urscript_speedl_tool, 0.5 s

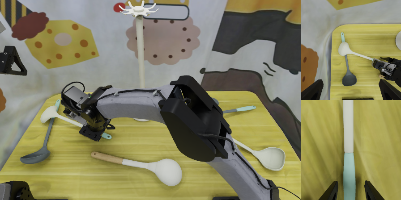R -207 522 311, -30 92 26, 37 -15 92, 44. L -380 250 325, 1 90 44, 100 -1 -1, 92. Camera 552, 0 75 67, 100 0 0

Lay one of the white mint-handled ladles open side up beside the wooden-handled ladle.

speedl(in_tool([-0.003, -0.002, 0.019, 0.02, 0.00, 0.00]), a=5) # right
rq_move(134) # right
speedl(in_tool([0.000, 0.000, 0.000, 0.00, 0.00, 0.00]), a=5) # left
rq_move(0) # left
